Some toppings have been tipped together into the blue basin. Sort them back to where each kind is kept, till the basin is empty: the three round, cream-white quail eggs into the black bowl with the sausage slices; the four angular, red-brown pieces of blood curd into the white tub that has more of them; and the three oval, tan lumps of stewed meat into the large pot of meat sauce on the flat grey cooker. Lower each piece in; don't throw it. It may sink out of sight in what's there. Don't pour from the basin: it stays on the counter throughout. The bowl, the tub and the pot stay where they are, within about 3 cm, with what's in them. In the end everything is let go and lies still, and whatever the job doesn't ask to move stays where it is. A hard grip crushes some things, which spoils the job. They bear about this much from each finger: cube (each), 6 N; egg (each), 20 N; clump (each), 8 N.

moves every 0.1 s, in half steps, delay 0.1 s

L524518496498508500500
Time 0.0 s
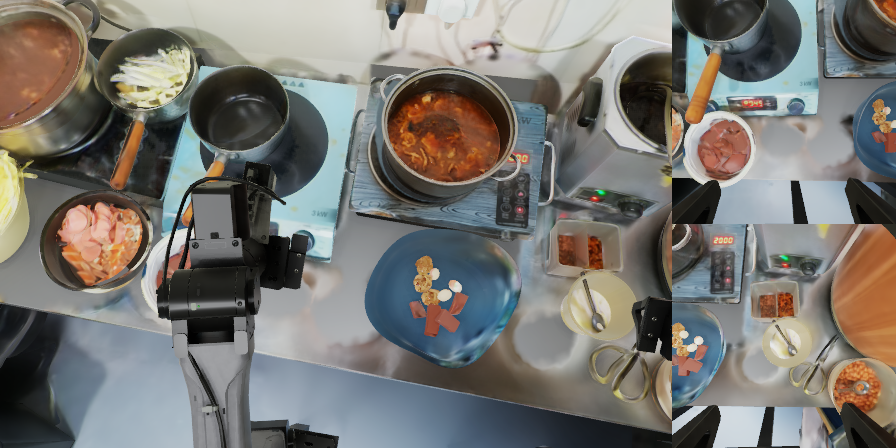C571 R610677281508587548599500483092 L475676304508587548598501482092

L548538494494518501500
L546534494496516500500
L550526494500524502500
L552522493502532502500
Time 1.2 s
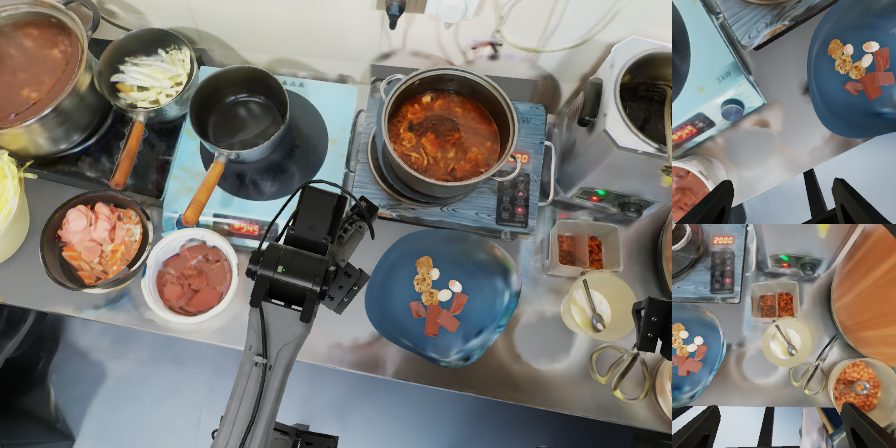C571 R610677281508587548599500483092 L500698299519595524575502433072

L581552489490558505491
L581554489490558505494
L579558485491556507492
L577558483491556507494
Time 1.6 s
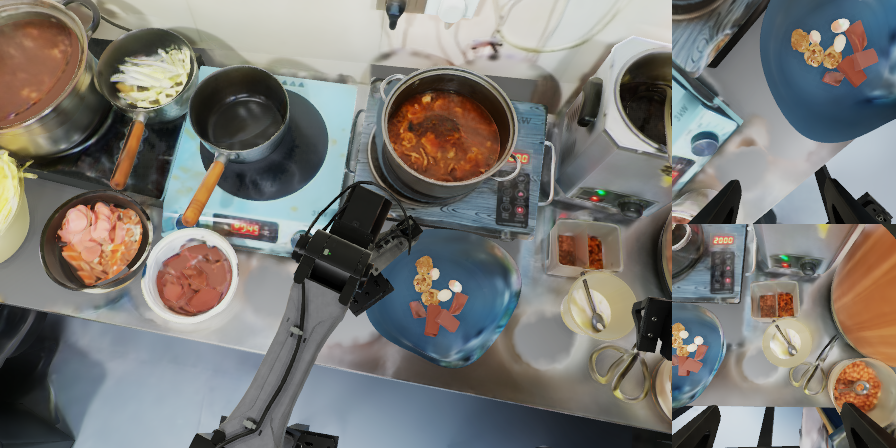C571 R610677281508587548599500483092 L511707298519597514553502415061

L573560483491556509492
L571560484493556509494
L567562484493556511493
L561558484495552510500
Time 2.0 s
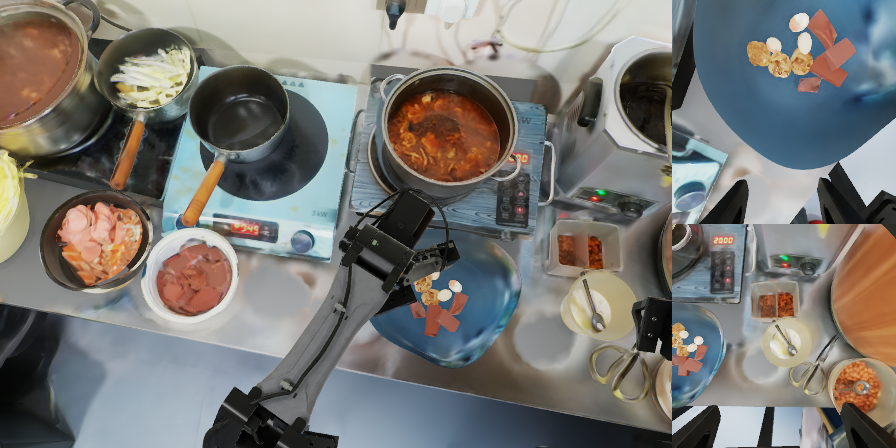C571 R610677281508587548599500483092 L522716296517599505529500404051

L543542490497540508500
L534534495501526506500
L528528497502516504500
L526530496500510502500
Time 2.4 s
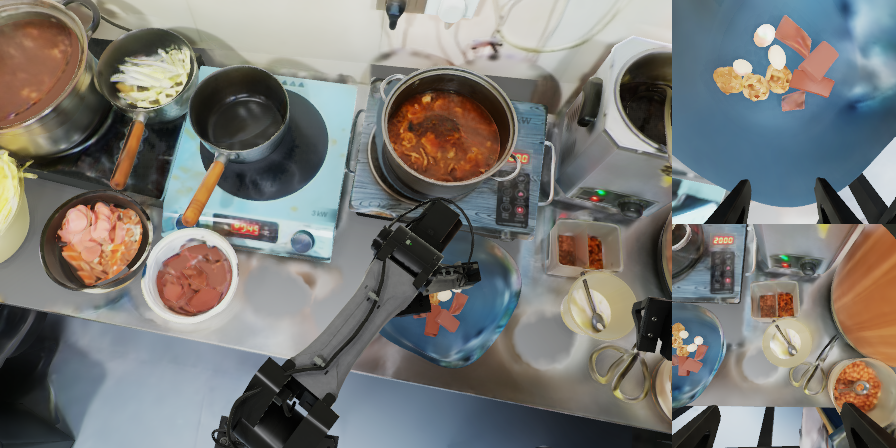C571 R610677281508587548599500483092 L529723294514599500512498401048

L521534492498506504500
L515534491496504504500
L513530491496504504500
L511526491
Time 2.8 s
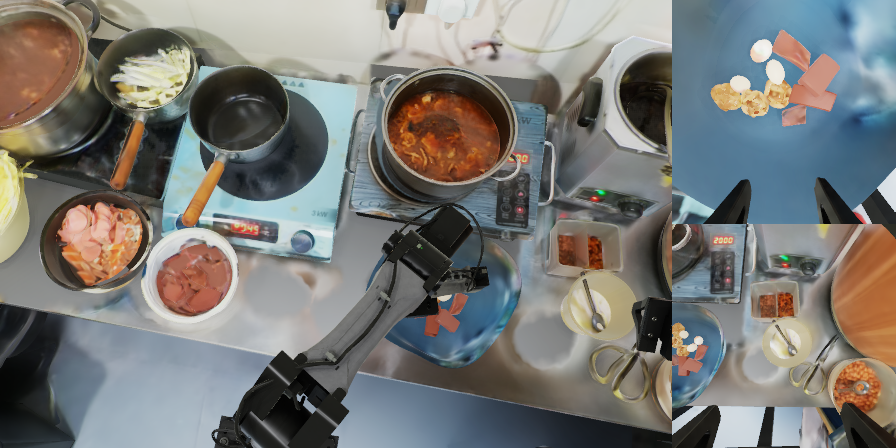C571 R610677281508587548599500483092 L533727295514599501507500400048

L511526489
L509526487496500504500
L507526487494500505500
L503520490495498507500
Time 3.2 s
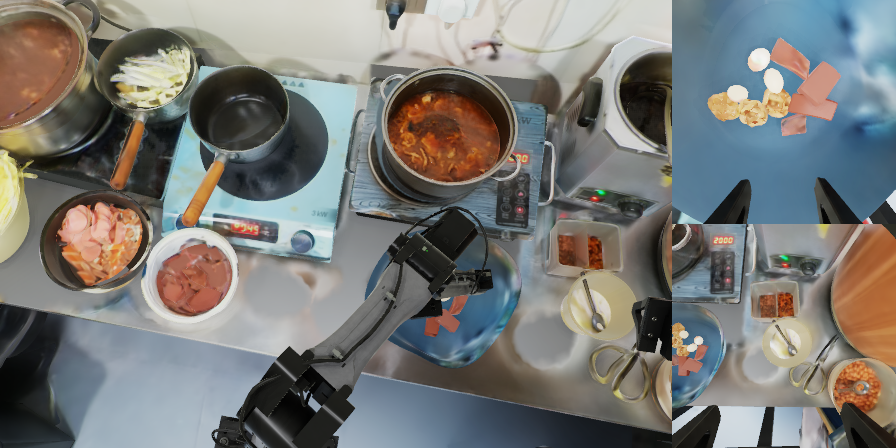C571 R610677281508587548599500483092 L535729295515599502506501400048

L501516490494498505500
L499512490494500505500
L499510490496500504500
L499510488496500504500
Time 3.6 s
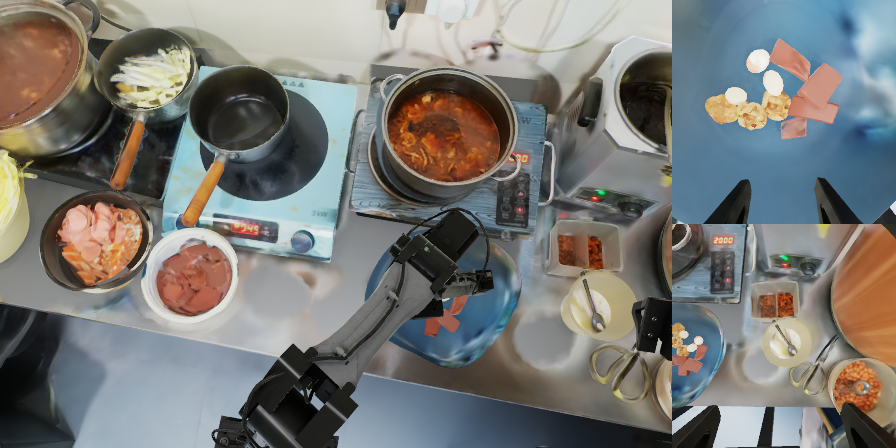C571 R610677281508587548599500483092 L535730295514599502506501400048

L499510488496500504500
L497510490494500505500
L495510492496498504500
L495506494
L498500496
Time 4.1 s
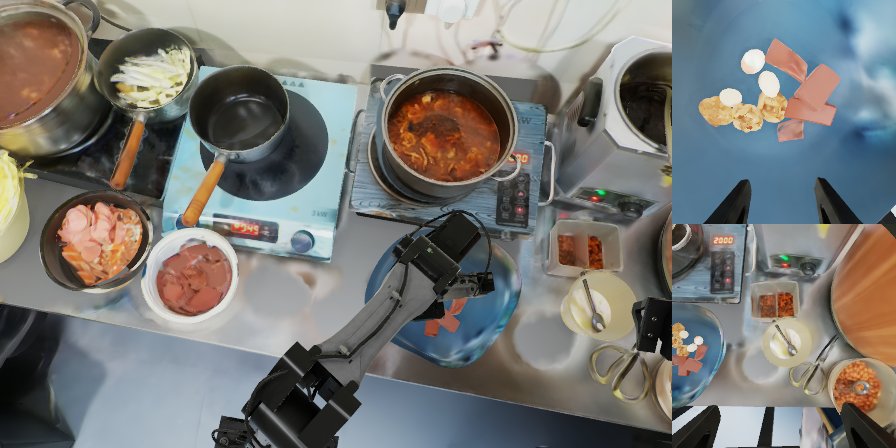C571 R610677281508587548599500483092 L535731294513599501506500400048

hold
hold
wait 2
L504524496500502500495
L507548491500502500495
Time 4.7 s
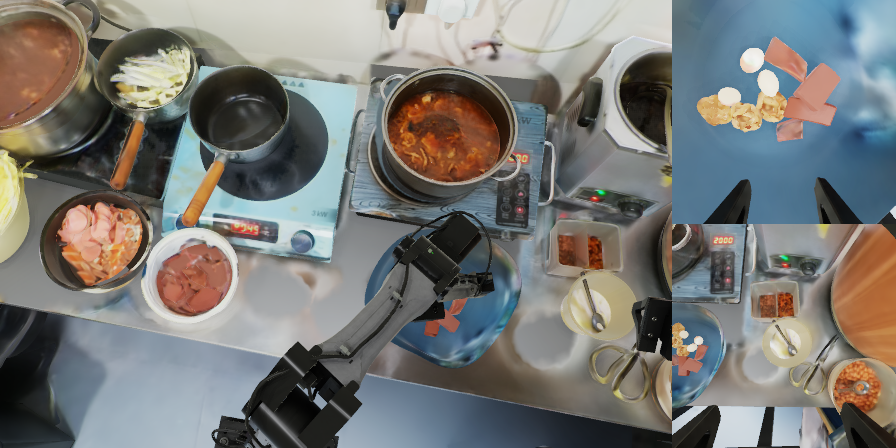C571 R610677281508587548599500483092 L535732293513599500507500400047

L509566491500502500495
L514570499
L517562509504500496500
L517554514505498493500
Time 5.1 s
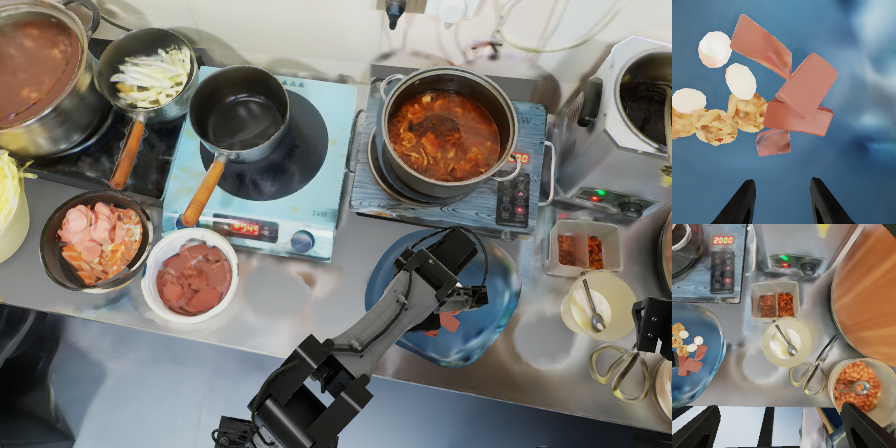C571 R610677281508587548599500483092 L535741290510599497506497400041

L516542517505498493500
L515534515505500493500
L513520513506500495495
L511512509504500496495
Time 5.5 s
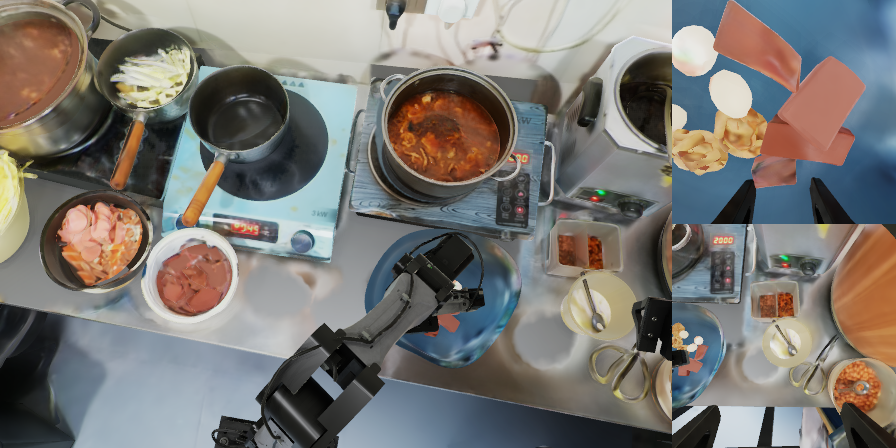C571 R610677281508587548599500483092 L536748291511599498506498400040

L509506507504500496495
L504504504502500498495
L504504504500500498495
L504504504500500498495
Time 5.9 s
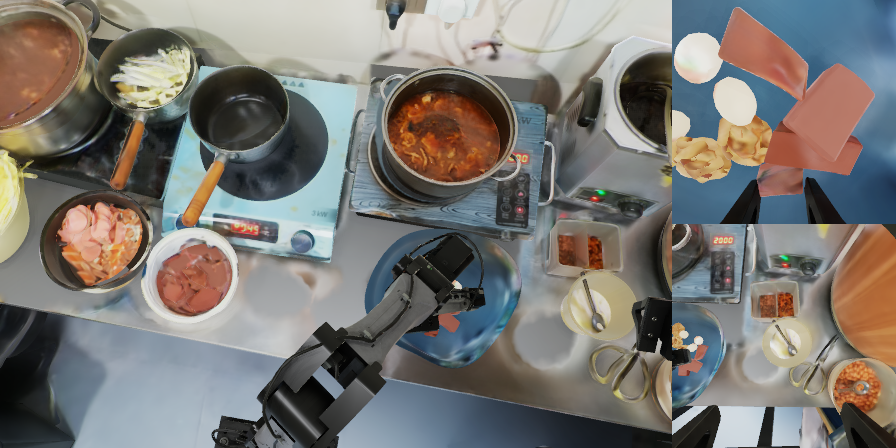C571 R610677281508587548599500483092 L536749291512599499506499400033

L504504502500500498495
L502502502500500500495
hold
hold
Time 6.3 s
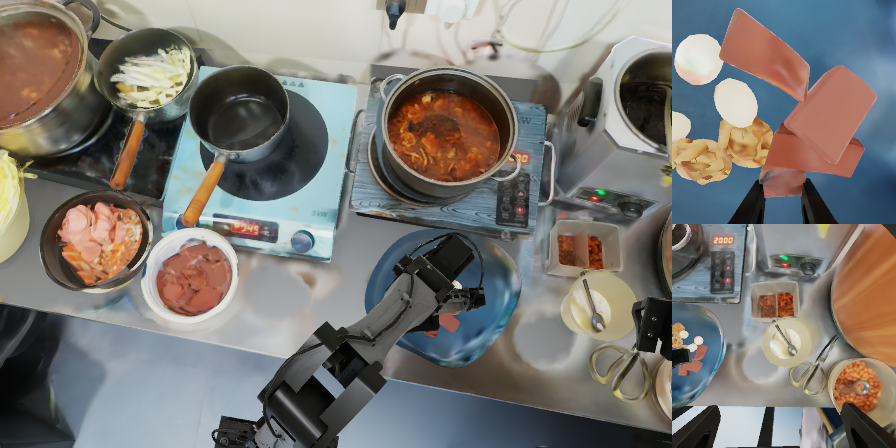C571 R610677281508587548599500483092 L536749291512599500506499400026

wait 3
L502482502
L500462502
L500432502
L498404500
L492382497
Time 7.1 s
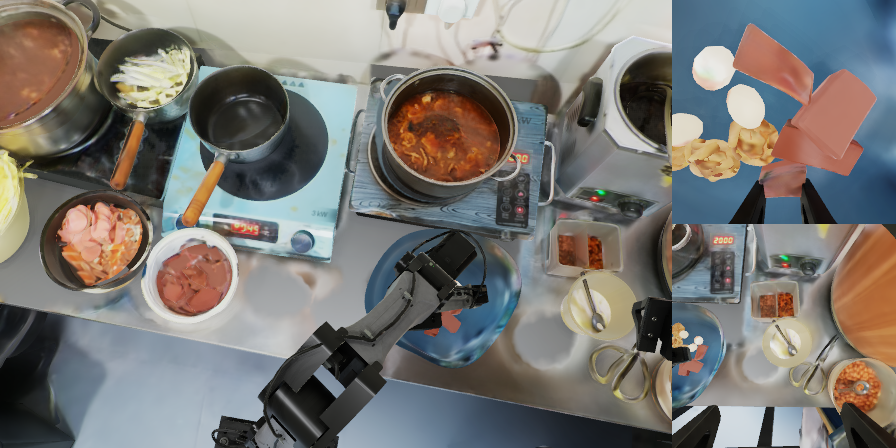C571 R610677281508587548599500483092 L538746293512599500506499400026

L485366491
L481392486
L476424484
L474456480
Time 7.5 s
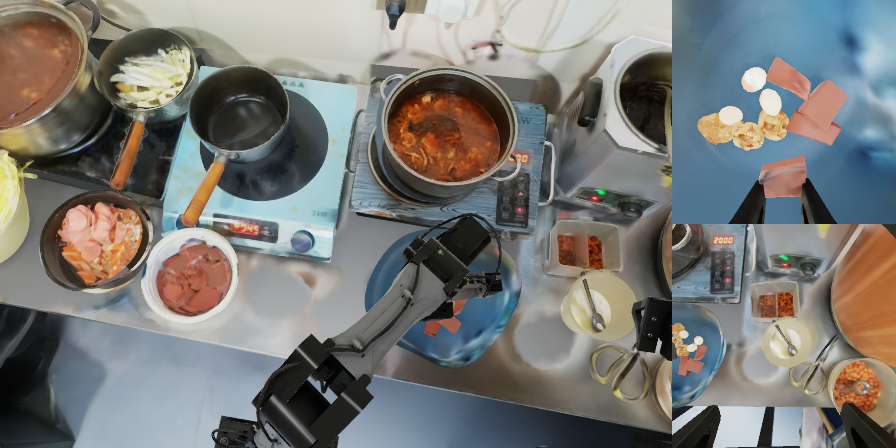C571 R610677281508587548599500483092 L539733294514599501506501400026

L476468484
L483466489
L485466493
L490466495
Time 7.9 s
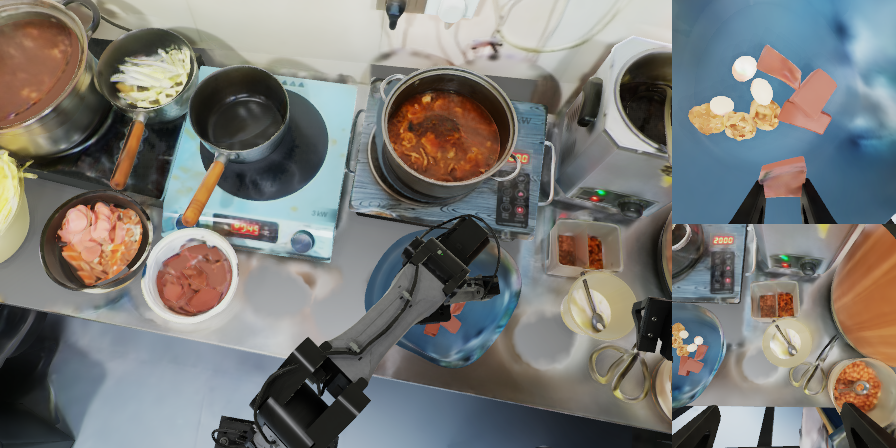C571 R610677281508587548599500483092 L537732292511599499507498400026

L496472498
L498484500
hold
hold
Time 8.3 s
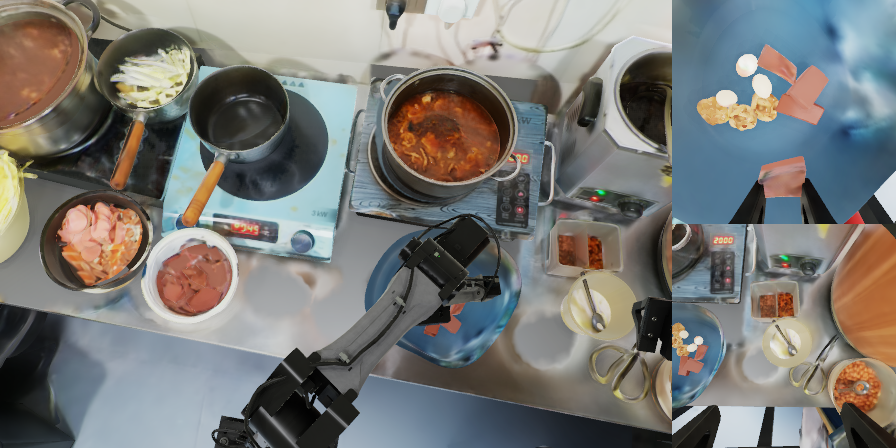C571 R610677281508587548599500483092 L537728292512599500507499400026

L500504502
L500504502
L500504502
L500504502
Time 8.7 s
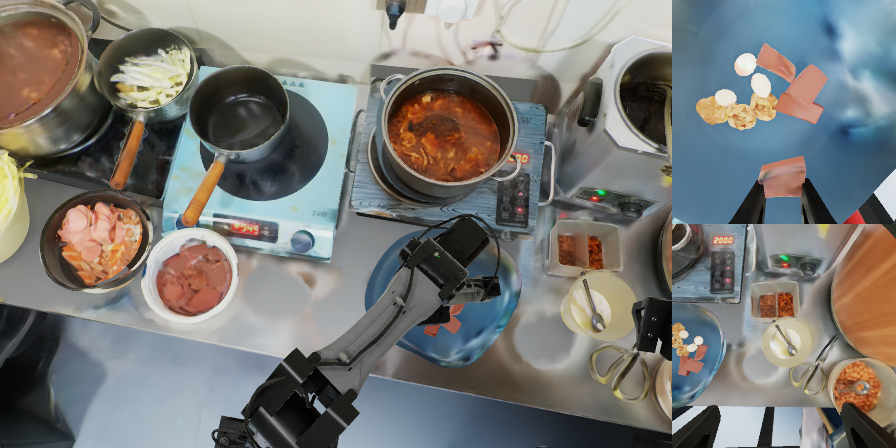C571 R610677281508587548599500483092 L537728291512599500506499400026

L500504502
L500504502
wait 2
L474482498500496500500
L445460495500492500500
L420454485500486502500
L407458470498484504500
L404476458495484509500
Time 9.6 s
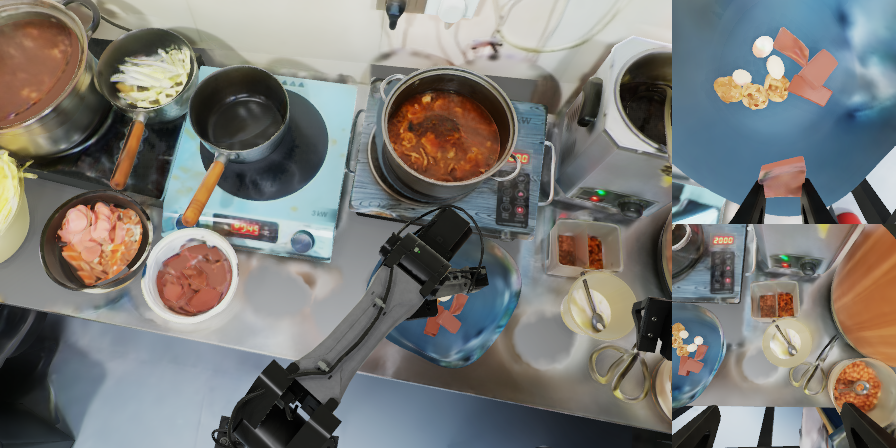C571 R610677281508587548599500483092 L530722293514599503512502401026

L404494454491484511500
L404502456491484511500
L402504457493484511500
L404502458495484509500
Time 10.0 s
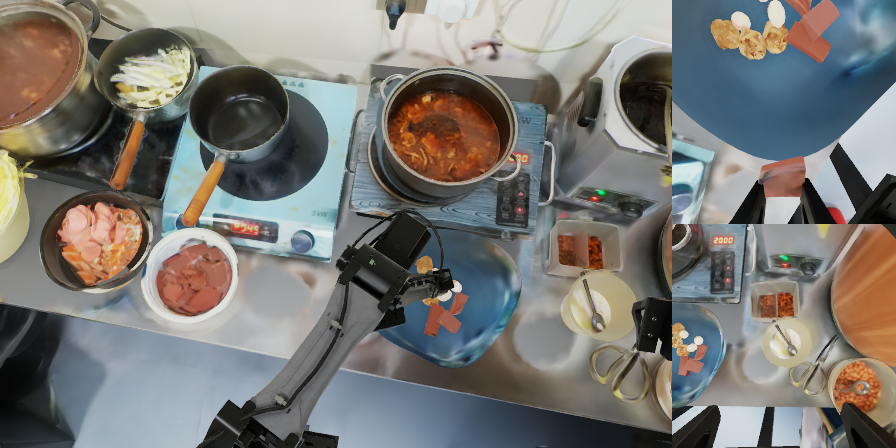C571 R610677281508587548599500483092 L516719289512599503522500402026

L404504458495484509500
L406504458495484510500
L404506462495484510500
L403506467493486511500
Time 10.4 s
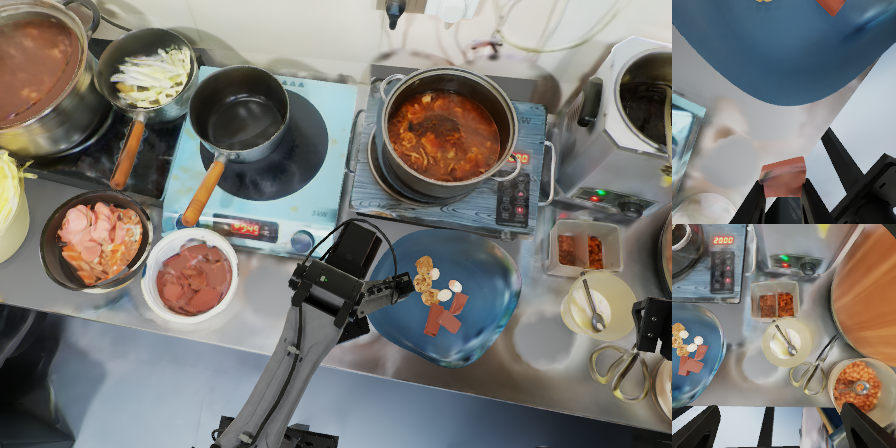C571 R610677281508587548599500483092 L501718284511599504533500406026

L403506471493486511500
L404508479491488511500
L406508484491488509500
L407508488491490509500
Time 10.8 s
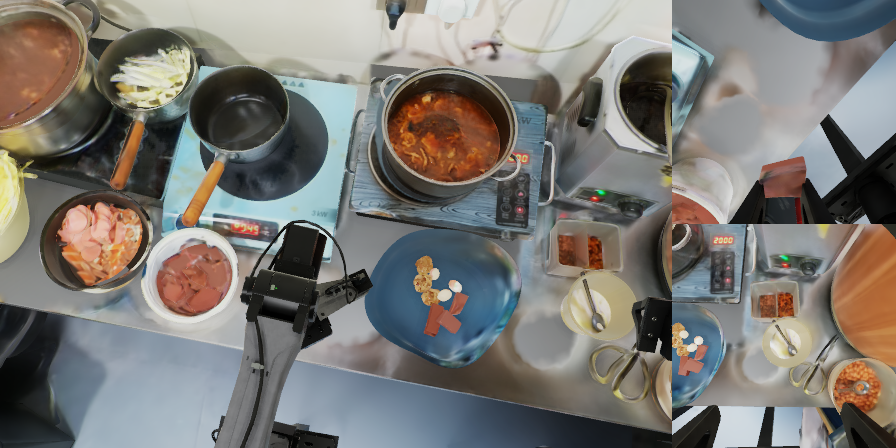C571 R610677281508588548599500483092 L488718283509599505543501410026

L409508496491490509500
L414508504491492507500
L417506514489492507500
L420504525491492507500
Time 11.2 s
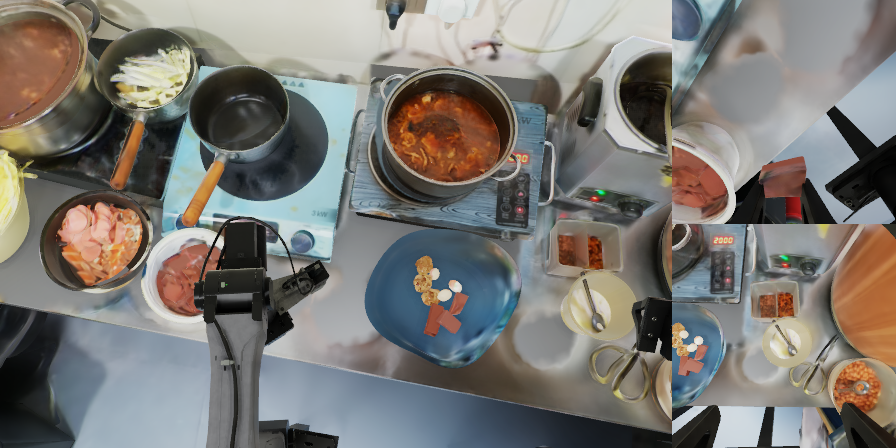C571 R610677281508588548599500483092 L471718285505600505554501416026

L421500533491492507500
L421500535493490507500
L421506537492490505500
L421512537492488505500
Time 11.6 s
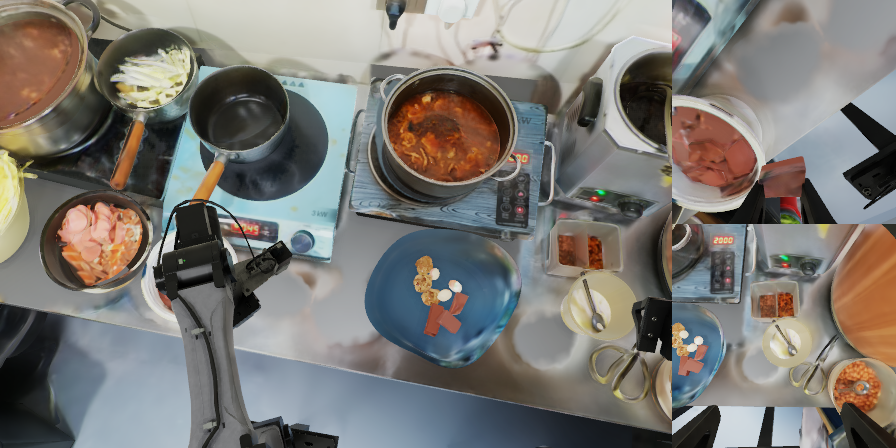C571 R610677281508588548599500483092 L458718291503600503561500421026

L421514539492488505500
L427528539494488505500
L435540536495490507500
L445546531497492506500
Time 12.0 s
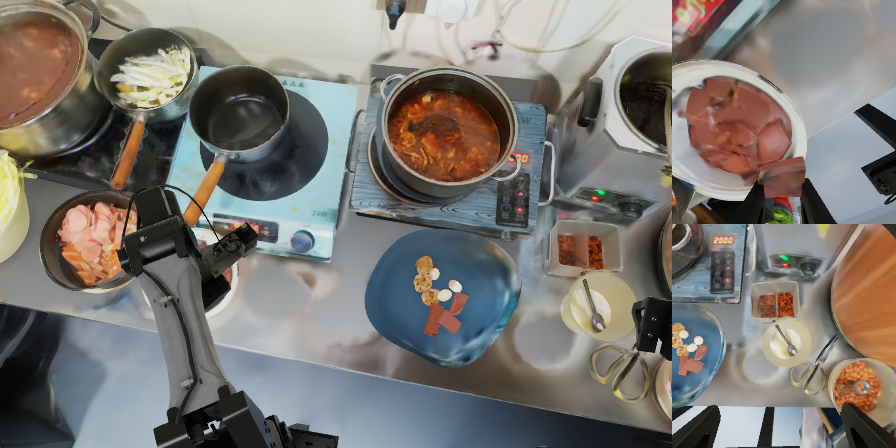C571 R610677281508588548599500483092 L446720296503600500568498426026

L453542530499494506500
L466526527501496506500
L476526522
L482528518
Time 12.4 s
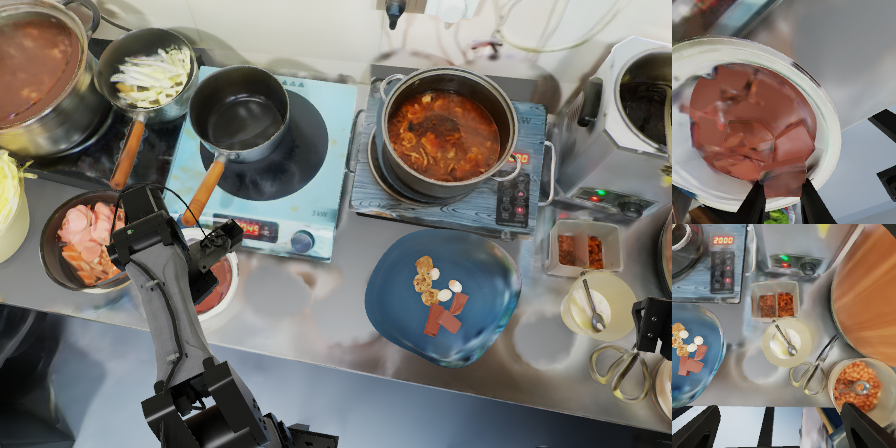C571 R610677281508588548599500483092 L441725298502600499570498429026

L485534513
L487538507
L490542503
L492544499492500501500
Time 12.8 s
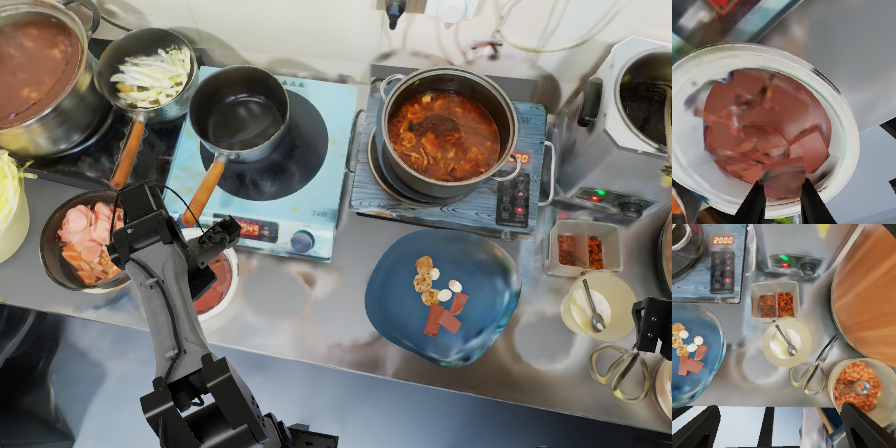C571 R610677281508588548599500483092 L440727301500600502570501429026

L492544499492500501500
L492544499494500501500
L494538497494500501500
L496530496494500501500
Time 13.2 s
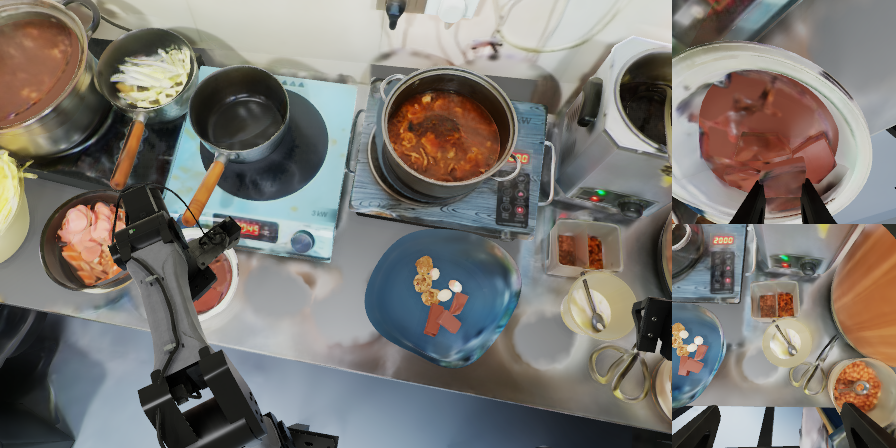C571 R610677281508588548599500483092 L439730301501600501570501429026

L496526496494500501500
L495526494492500501500
L497526494492500501500
L497526494492500501500
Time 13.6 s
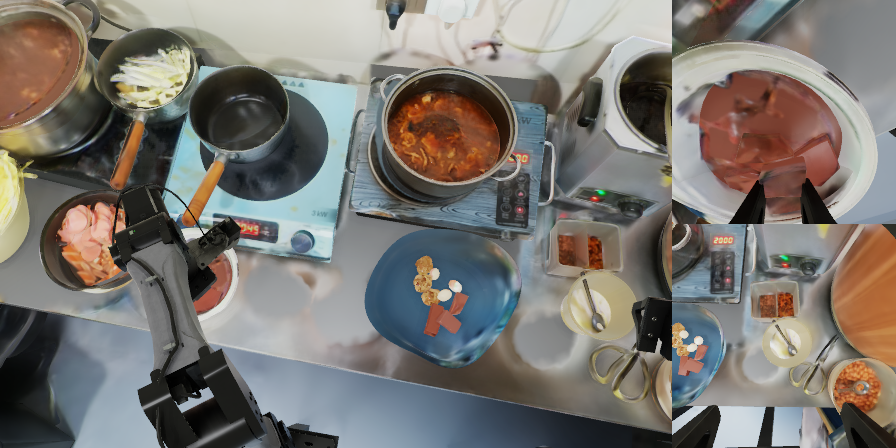C571 R610677281508588548599500483092 L439730301500600502570501429026

L497522494494500501500
L498512496
hold
hold
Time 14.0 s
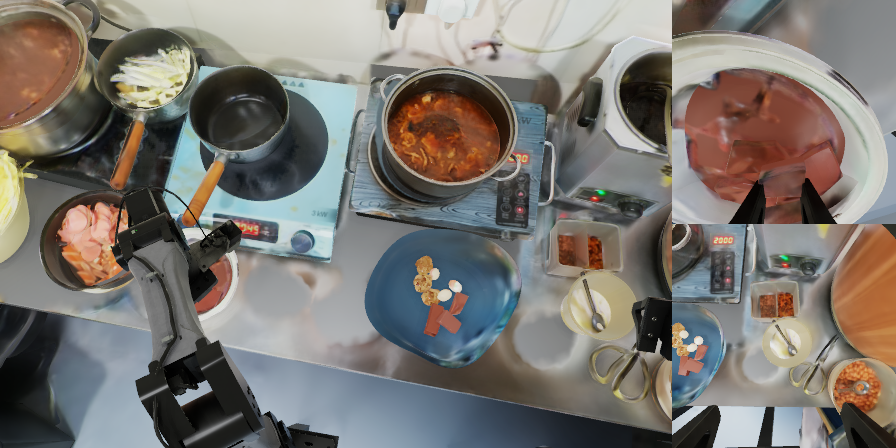C571 R610677281508588548599500483092 L439733301501600499570499429026

hold
hold
hold
L502500500498500498512
L502500500498500498512
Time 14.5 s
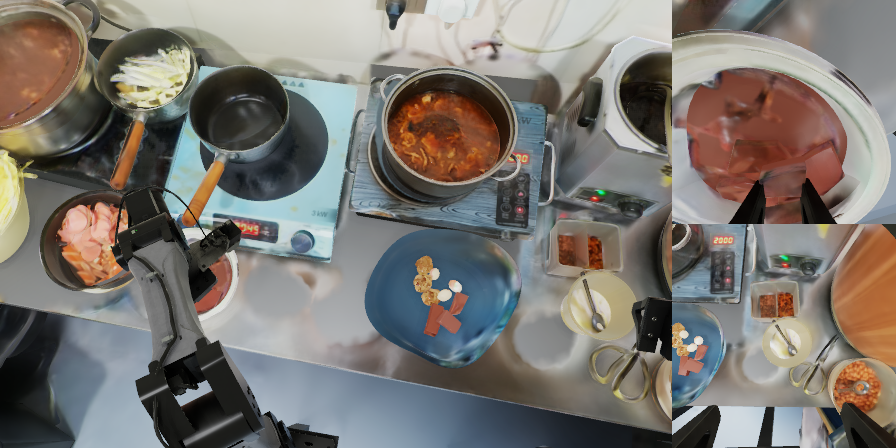C571 R610677281508588548599500483092 L438733301500600499570499429028

L502500500500500500507
hold
L502496500
hold
R477516512498496500500 L510470499504500498500
R454532524498494500500 L518444498505500493500
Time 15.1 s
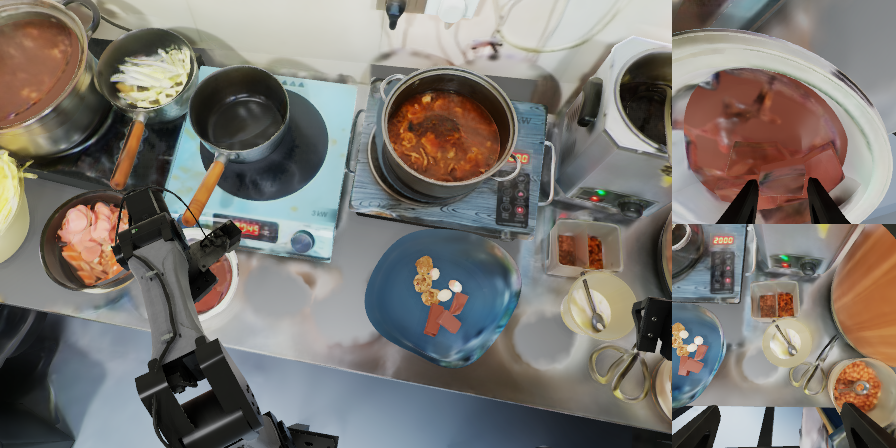C571 R610677281508588548599500483092 L438734301501600499570499429037

R450536527498494500500 L518436498505500493500
R450532529500494500495 L538420501511500491500
R455526532502494498495 L560418497517500484500
R447532537500490498500 L576416493518500480500
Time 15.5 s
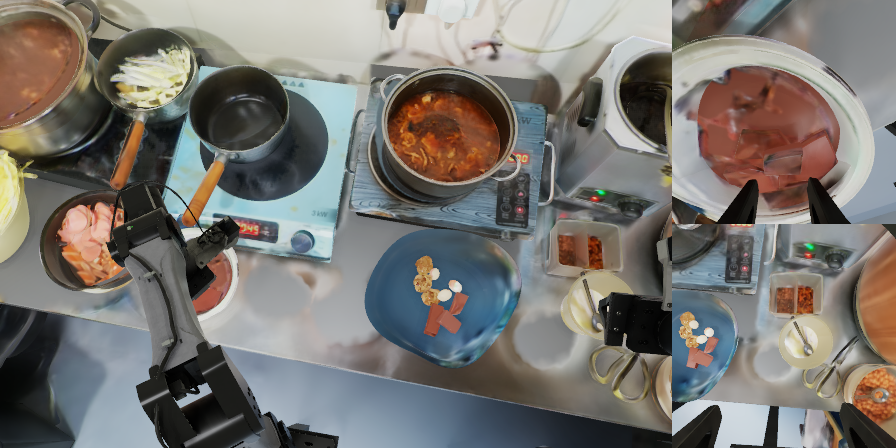C571 R601684284502590544600502491089 L439728301501600500570499429037

R441538539498490498493 L588414498520500478500
R442544543498490498493 L592416500520498476500
R444550545496490498500 L592420500520498474500
R444550547496490498493 L592420498522496474500
